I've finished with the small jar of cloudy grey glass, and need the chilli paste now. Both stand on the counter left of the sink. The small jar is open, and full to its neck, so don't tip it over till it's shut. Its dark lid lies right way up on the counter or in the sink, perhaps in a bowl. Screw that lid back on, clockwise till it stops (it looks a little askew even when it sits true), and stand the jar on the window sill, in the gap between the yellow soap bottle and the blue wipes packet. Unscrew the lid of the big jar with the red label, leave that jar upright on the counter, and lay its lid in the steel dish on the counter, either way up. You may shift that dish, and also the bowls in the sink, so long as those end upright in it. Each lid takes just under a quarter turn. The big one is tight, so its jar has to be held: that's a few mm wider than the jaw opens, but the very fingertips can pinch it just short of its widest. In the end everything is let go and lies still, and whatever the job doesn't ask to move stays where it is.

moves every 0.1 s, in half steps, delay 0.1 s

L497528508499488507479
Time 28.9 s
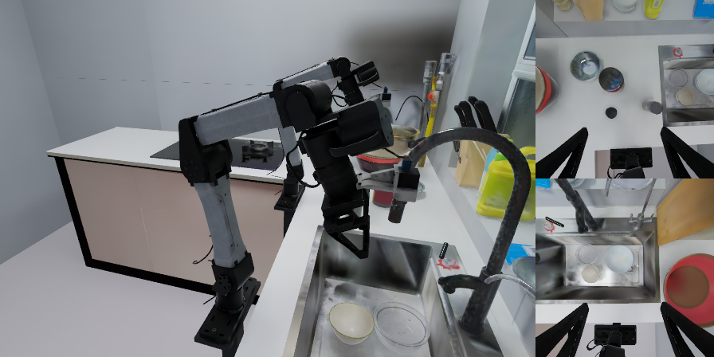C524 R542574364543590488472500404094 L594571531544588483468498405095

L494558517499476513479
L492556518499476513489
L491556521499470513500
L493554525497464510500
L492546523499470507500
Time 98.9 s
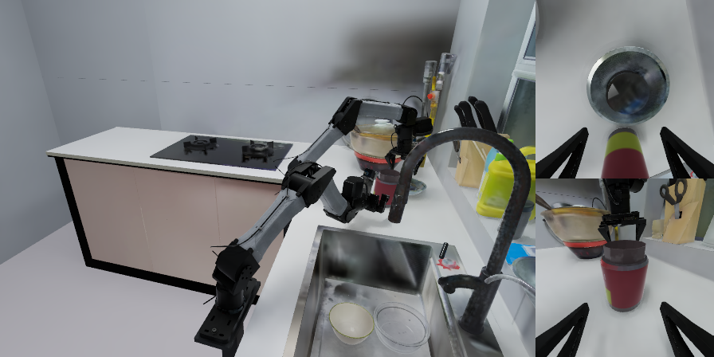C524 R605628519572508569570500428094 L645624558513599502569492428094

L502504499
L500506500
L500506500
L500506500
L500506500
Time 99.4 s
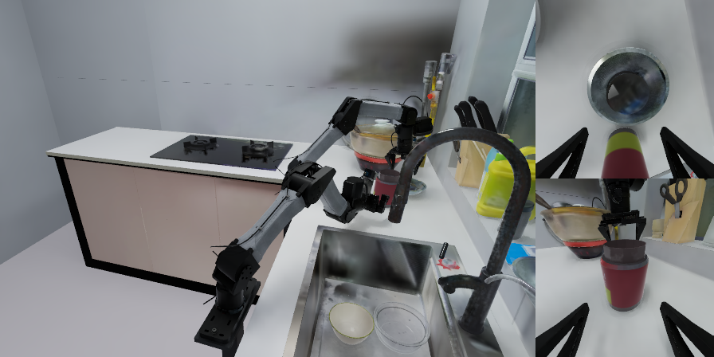C524 R605628519572508569570500428094 L645624558514599502569492428094

L500506500
L500506500
L500506500
L500506500
L500506500
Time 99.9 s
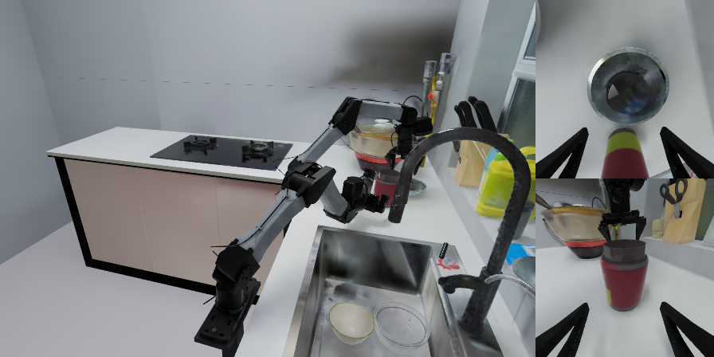C524 R605628519572508569570500428094 L645624558514599502569492428094

L500506500
L500506500
L500506500
L499506498
L499506498
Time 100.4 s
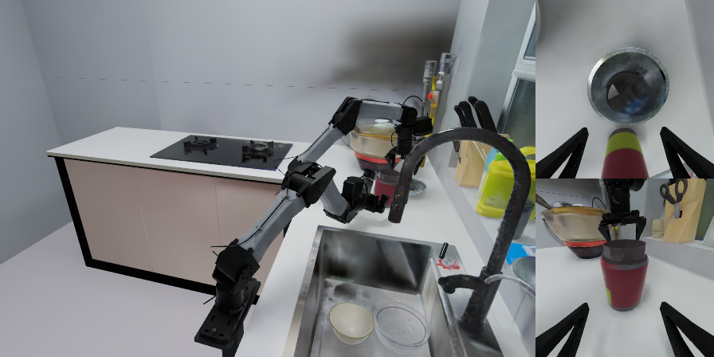C524 R605628519572508569570500428094 L645624558514599502569492428094

L499506498
done
